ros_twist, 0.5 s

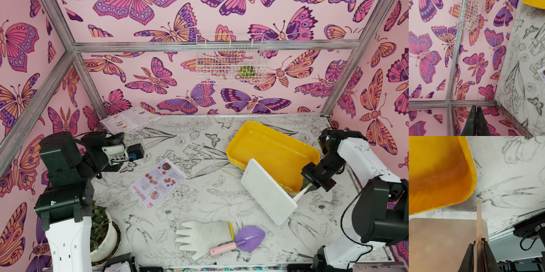R 246 -289 136, -20 32 -93, -80 -59 -3, 8. L 287 291 407, 90 -30 -31, -38 -21 -90, 0. Camera -113 71 911, 62 -1 -79, -2 -100 0

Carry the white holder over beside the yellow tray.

right_twist: {linear: {x: 0.006, y: 0.001, z: -0.010}, angular: {x: 0.00, y: 0.00, z: -0.01}}
right_gripper: {position: 0.000}
left_twist: {linear: {x: 0.000, y: 0.000, z: 0.000}, angular: {x: 0.00, y: 0.00, z: 0.00}}
left_gripper: {position: 0.000}
